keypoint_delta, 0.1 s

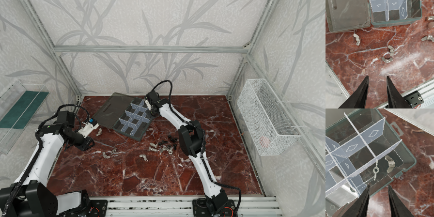R -69 824 632, -24 86 44, 86 -2 52, 36. L -370 736 383, 18 93 32, 86 0 -50, 34. Camera 888, 0 77 64, 100 0 0

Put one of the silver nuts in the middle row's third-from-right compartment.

R530453480483491505489492512 L500500500496500502504500498
